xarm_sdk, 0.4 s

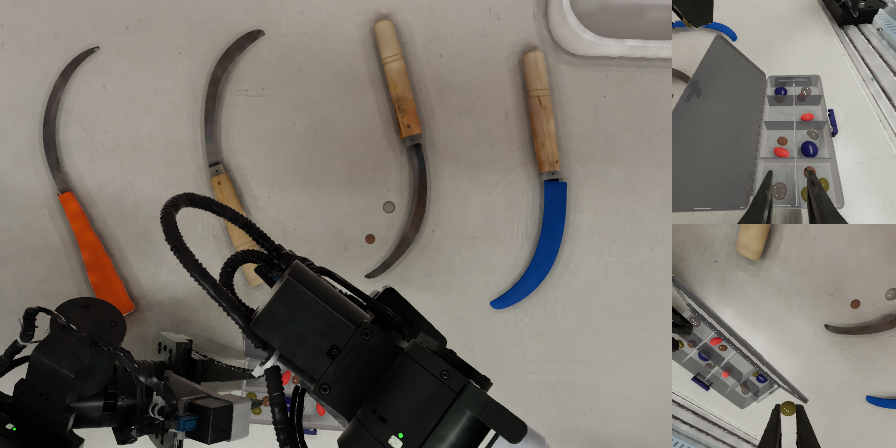R 211 -42 106, 7 5 -100, 72 -69 2, 10. L 156 63 33, -6 -88 -47, -100 8 -3, 24. Camera 277 0 676, 7 -3 -100, 0 -100 4
right.set_servo_cartesian([210.8, -42.2, 105.5, 179.1, -4.6, 46.5])
right.set_gripper_position(88)
left.set_servo_cartesian([156.0, 63.4, 32.7, -176.9, -61.9, -97.4])
left.set_gripper_position(213)

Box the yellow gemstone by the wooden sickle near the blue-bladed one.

right.set_servo_cartesian([161.3, -31.2, 93.9, 177.9, -11.2, 30.4])
right.set_gripper_position(29)
left.set_servo_cartesian([154.8, 64.5, 30.7, -177.8, -61.3, -96.3])
left.set_gripper_position(215)
